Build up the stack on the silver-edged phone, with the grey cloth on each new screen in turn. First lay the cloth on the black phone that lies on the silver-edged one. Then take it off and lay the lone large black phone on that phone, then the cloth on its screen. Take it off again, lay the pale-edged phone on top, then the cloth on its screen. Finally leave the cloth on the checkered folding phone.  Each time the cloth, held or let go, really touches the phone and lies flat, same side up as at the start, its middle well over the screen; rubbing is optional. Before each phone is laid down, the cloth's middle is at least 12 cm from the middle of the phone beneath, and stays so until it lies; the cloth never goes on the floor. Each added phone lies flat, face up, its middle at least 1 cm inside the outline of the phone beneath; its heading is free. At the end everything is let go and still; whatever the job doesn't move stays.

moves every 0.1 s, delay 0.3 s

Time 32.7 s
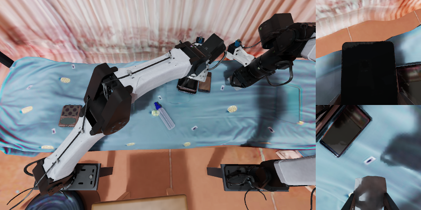C568 R575619321489598513585503553039 L538629346519584550596495472074

L500497502501499500516
L500497502501499500511
L502496502
L503495503
L504494503
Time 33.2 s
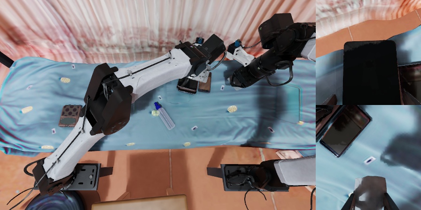C568 R575619321489598513585503553039 L537630346518585550596496472088

L504490502
L504485502
L503478502
L503473502
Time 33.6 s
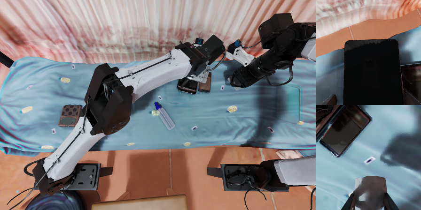C568 R575619321489598513585503553039 L537630346517585550596497473088

L491469499501507498500
L479469496500513499500
L462471490500526500500
L459454497503536493500
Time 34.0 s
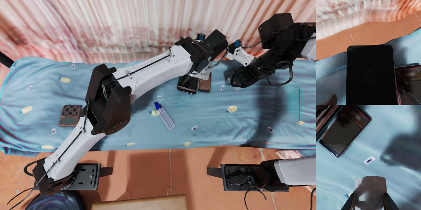C568 R575619321489598513585503553039 L538625347518584551596496472088

L456453499504544491500
L464454502506549488500
R489500505 L471460498506549488500
R478499511 L472468491505549489500
